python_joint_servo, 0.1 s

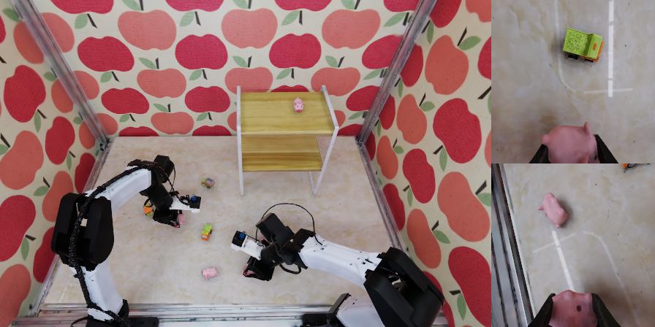R joints 43 79 36 -22 -28 -15, 154 -55 56, -5 59 -81, 89 -35 -31, 35. L joints -12 110 80 -64 18 79, 316 181 64, -14 -28 -95, -99 5 13, 39. Camera -110 -40 890, 63 -1 -78, -2 -100 0
right.servo_j([0.745, 1.371, 0.621, -0.386, -0.488, -0.258])
right.gripper.move(0.035)
left.servo_j([-0.218, 1.924, 1.393, -1.117, 0.309, 1.382])
left.gripper.move(0.039)

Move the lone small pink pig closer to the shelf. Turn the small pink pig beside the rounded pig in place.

right.servo_j([0.807, 1.432, 0.769, -0.601, -0.331, -0.049])
right.gripper.move(0.031)
left.servo_j([-0.212, 2.027, 1.503, -1.075, 0.592, 1.464])
left.gripper.move(0.035)
